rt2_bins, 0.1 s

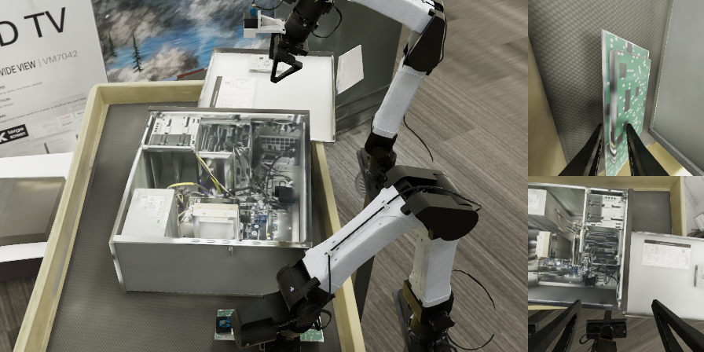R 271 -278 318, 46 -2 -89, -2 -100 1, 95. L 306 240 54, 20 -39 -90, -4 -92 39, 32. Camera 348 843 1012, -3 -74 -68, -100 5 0

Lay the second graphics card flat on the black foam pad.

0 128 128 128 128 128 128 0 128 128 128 128 128 128 177
